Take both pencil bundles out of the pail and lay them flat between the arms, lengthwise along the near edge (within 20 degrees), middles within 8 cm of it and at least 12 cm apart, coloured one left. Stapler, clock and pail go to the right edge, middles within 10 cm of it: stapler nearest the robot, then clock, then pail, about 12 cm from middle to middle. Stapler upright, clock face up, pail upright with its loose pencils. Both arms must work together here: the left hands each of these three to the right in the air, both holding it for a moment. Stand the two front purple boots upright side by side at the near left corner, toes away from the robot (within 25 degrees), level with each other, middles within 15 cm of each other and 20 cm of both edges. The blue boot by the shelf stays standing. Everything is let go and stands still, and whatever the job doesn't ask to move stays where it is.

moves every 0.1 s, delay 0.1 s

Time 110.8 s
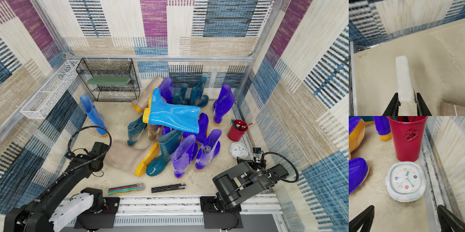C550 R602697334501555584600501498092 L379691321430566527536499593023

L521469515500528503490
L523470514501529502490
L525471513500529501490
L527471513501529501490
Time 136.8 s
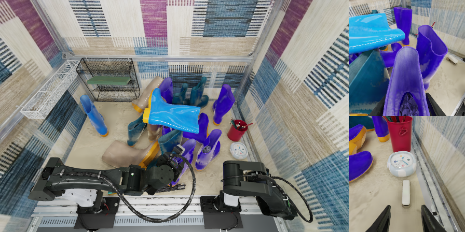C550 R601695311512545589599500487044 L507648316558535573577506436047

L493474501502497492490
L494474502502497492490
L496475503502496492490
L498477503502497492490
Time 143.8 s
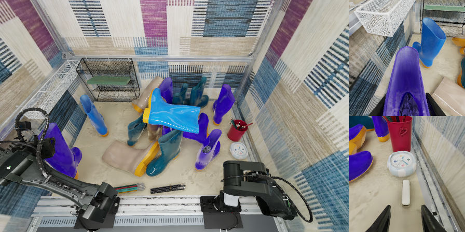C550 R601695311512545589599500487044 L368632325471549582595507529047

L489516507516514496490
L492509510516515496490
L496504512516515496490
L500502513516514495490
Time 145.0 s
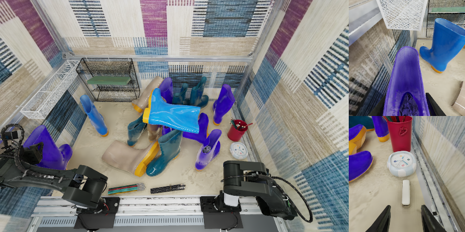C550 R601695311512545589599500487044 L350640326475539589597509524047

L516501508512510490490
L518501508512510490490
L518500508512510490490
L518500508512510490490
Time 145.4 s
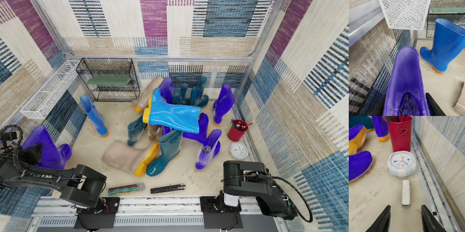C550 R601695311512545589599500487044 L349640326475538589597509523047

L518498507512510490490
L516495507511509492490
L515493507510508493490
L514493507508508495490
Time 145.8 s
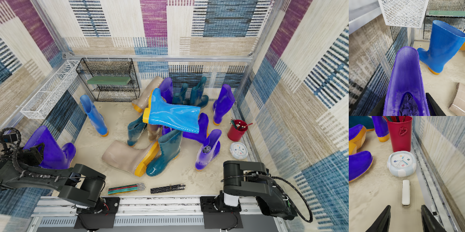C550 R601695311512545589599500487044 L351642326479536591598503521047

L512492506507506496490
L510493504506505497490
L507494503504504498490
L505496502503503499490
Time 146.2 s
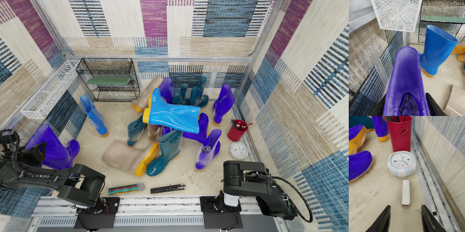C550 R601695311512545589599500487044 L353641327484532593599499517047

L503497501
L501498500
hold
hold
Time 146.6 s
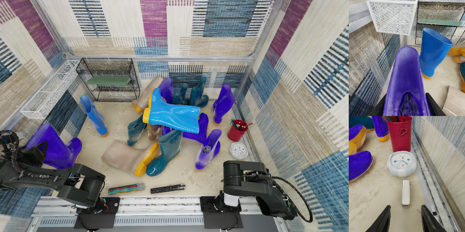C550 R601695311512545589599500487044 L354640327487530594599497515047

hold
L499507500498499500490
L498516499497499500490
L498524499497499500490
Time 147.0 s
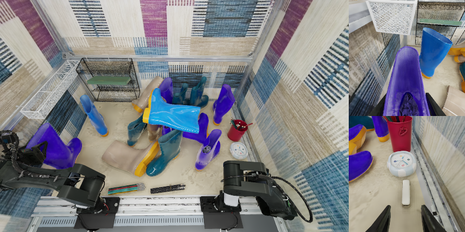C550 R601695311512545589599500487044 L354640327487530594599498515047

L498531499497499500490
L498530499497499501490
L498525499498498503490
L497514500498498505490
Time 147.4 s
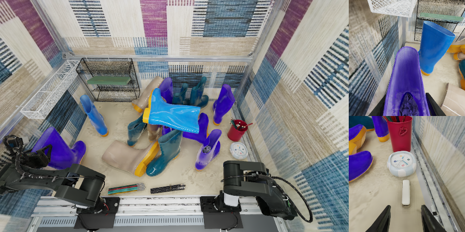C550 R601695311512545589599500487044 L355648327489531594599494514047

L497510500497498505490
L494509499496498503508
L493509499496498503500
L494509499496498502500
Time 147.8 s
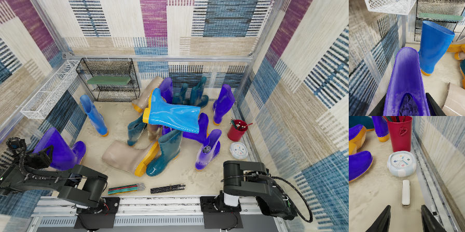C550 R601695311512545589599500487044 L355649327488530595599496514047

L495509499496498501500
L494509498496497501500
L496509493496498502500
L498508487496498502500
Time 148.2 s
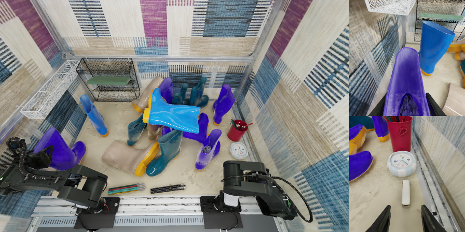C550 R601695311512545589599500487044 L355649327488530595599496514047

L499508488496498502500
L500507485496498501500
L501506486495498502500
L501504485496498501500
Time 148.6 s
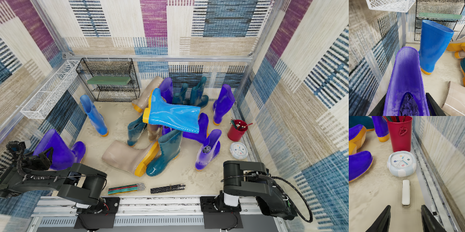C550 R601695311512545589599500487044 L355650325488529595599497514047

L501503489496499502500
L502501489496499502500
L502500490496499502500
L502499488497499502500
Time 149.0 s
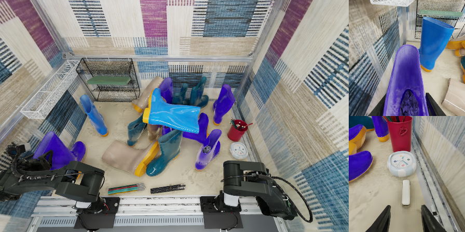C550 R601695311512545589599500487044 L356652322487530594599498515047

L503498488497499502500
L503497491
L504496495
L504496497
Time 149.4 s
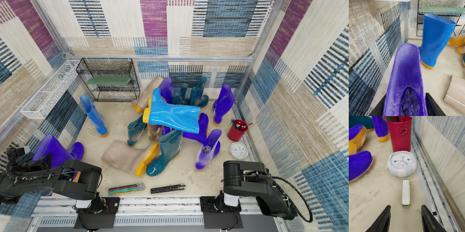C550 R601695311512545589599500487044 L355652319485531594599500515047

L503495498
L502495498
L502495497
L502495498
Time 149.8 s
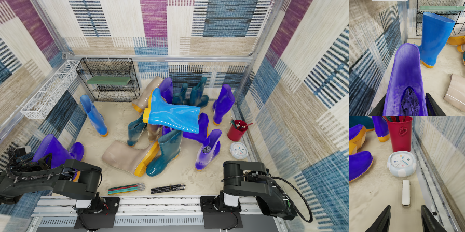C550 R601695311512545589599500487044 L356652319485532593599502515047

L503497499
L504498501502501497500
L504499502502501497500
L503498502502501497500
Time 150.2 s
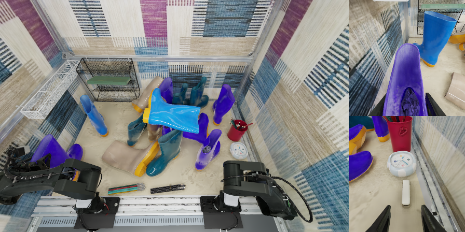C550 R601695311512545589599500487044 L355652318484534593599503515047

L503498502502500497500
L503498502502500497500
L503499502502500498500
L503499502502500498500
L502499501502500498500
L502499501
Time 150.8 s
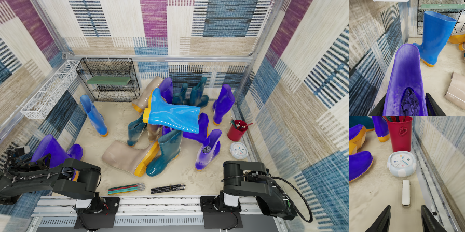C550 R601695311512545589599500487044 L355652318485534593599503515047

L502499501
L502499501
L502499501
L502499501
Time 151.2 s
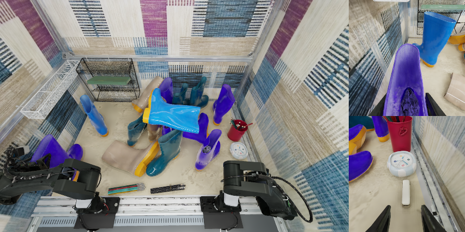C550 R601695311512545589599500487044 L355651318485533593599502516047

L502499501
hold
hold
hold
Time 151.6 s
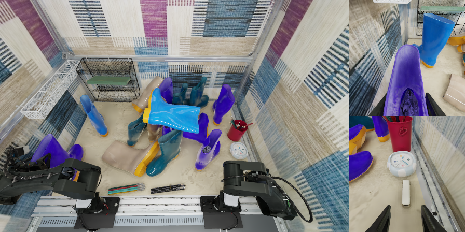C550 R601695311512545589599500487044 L356651318485533593599501516047

hold
hold
L501504497
L501507494
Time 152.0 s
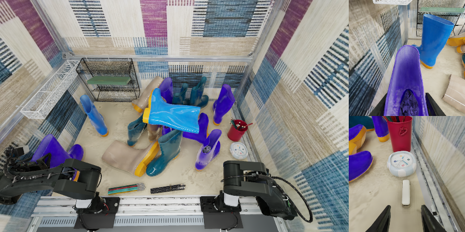C550 R601695311512545589599500487044 L356651319485532594599501515047

L502508492
L501508493
L501509493
L501509492
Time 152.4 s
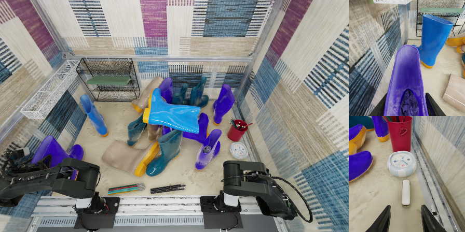C550 R601695311512545589599500487044 L357651317485531594599501516047

L501510490
L501510491
L501509494497501500500
L501507496496501500500
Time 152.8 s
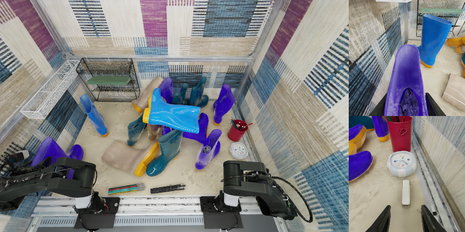C550 R601695311512545589599500487044 L357652315484530594599500516047

L501507497496501500500
L500507497497501499500
L500507497497501499500
L500507497497501499500
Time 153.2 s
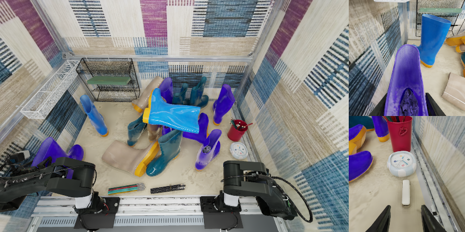C550 R601695311512545589599500487044 L357652315485529594599501516047

L500506498496501499500
L500506498496501499500
L500506498496500499500
L500506498496500499500
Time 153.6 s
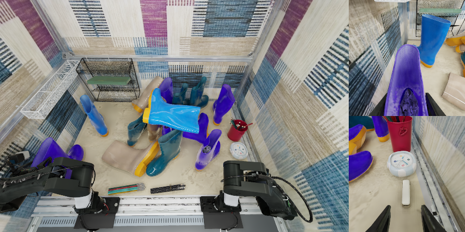C550 R601695311512545589599500487044 L357653315485529595599501515047

L500505499496500499500
L500505499496500499500
L500505499497500499500
L500505498
L500505498
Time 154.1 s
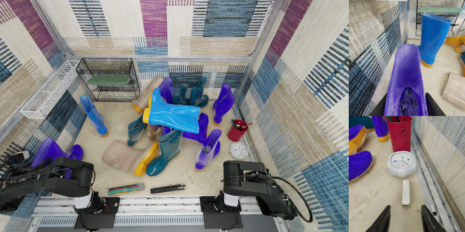C550 R601695311512545589599500487045 L357653314485530594599501516047

L500505499
L500505499498501500514
L500505499498501500506
L500503500
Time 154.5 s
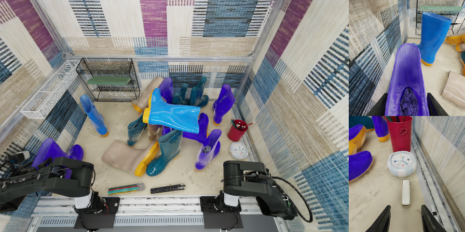C550 R601695311512545589599500487045 L357654314485532594599500515054

L500500501500500501495
hold
hold
hold
